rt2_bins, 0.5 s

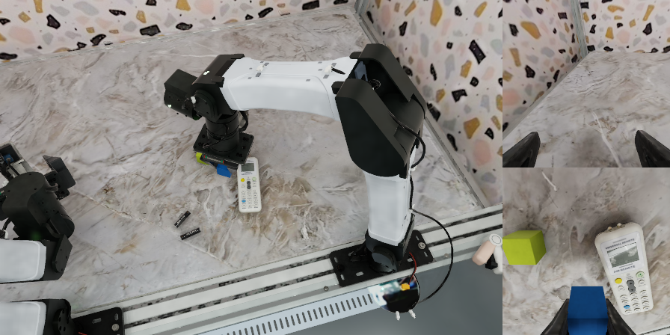R 249 -43 66, 0 3 -100, -53 -85 -2, 29. L 314 351 101, 86 46 -21, 44 -89 -14, 94. Camera -126 -4 698, 49 -12 -86, -25 -97 0

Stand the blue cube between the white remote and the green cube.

0 120 151 116 128 128 131 191 128 128 128 128 128 128 0
